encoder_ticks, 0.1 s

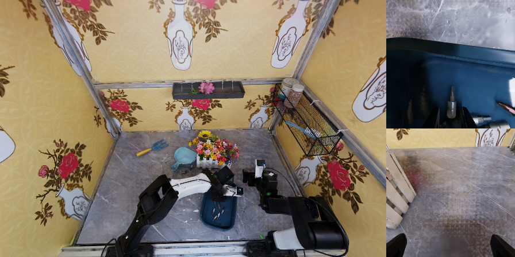R joints -1 84 14 43 -2 2, 350 -307 83, 90 1 -43, 0 -100 -3, 93. L joints -59 127 92 -35 7 41, 243 -132 30, 8 -36 -93, -98 16 -14, 24. Camera -104 13 892, 70 0 -71, -2 -100 -2
2041,3000,2210,2540,2028,2069,93,1379,3494,3099,1650,2128,2514,24

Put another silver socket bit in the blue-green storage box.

2041,3000,2210,2540,2028,2069,93,1370,3497,3100,1659,2113,2511,24
